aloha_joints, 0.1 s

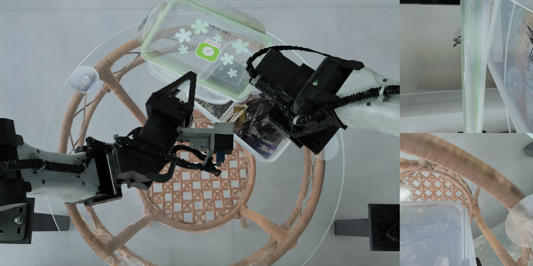R joints 55 101 59 -49 -1 94, 164 -164 28, -3 0 -100, -63 -77 2, 3. L joints -75 114 38 62 -48 78, 231 20 105, 89 -44 -16, -16 4 -99, 11. Camera -8 -6 854, 20 1 -98, 2 -100 -1
[-1.311, 1.983, 0.668, 1.080, -0.839, 1.357, 0.11, 0.951, 1.760, 1.024, -0.854, -0.023, 1.637, 0.03]

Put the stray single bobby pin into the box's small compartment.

[-1.306, 1.995, 0.651, 1.080, -0.820, 1.371, 0.00, 0.958, 1.809, 1.060, -0.825, -0.008, 1.686, 0.01]
